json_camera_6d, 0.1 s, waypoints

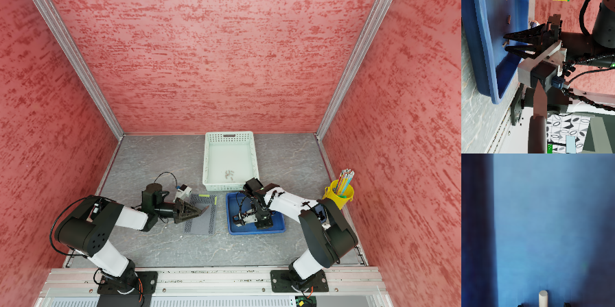R 122 292 891, 1 63 77, -17 -76 63, 24. L -127 233 828, 99 12 8, 14 -65 -75, 10. Camera 888, 0 -64 -77
{"right": {"position": [0.122, 0.292, 0.891], "rotation": [-0.986, 0.133, -0.100, -0.166, -0.761, 0.627], "gripper": 0.024}, "left": {"position": [-0.127, 0.233, 0.828], "rotation": [0.042, -0.753, 0.657, 0.140, -0.646, -0.750], "gripper": 0.010}}

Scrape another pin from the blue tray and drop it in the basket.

{"right": {"position": [0.124, 0.301, 0.893], "rotation": [-0.986, 0.136, -0.095, -0.165, -0.738, 0.654], "gripper": 0.000}, "left": {"position": [-0.127, 0.234, 0.828], "rotation": [0.042, -0.754, 0.655, 0.140, -0.645, -0.751], "gripper": 0.000}}
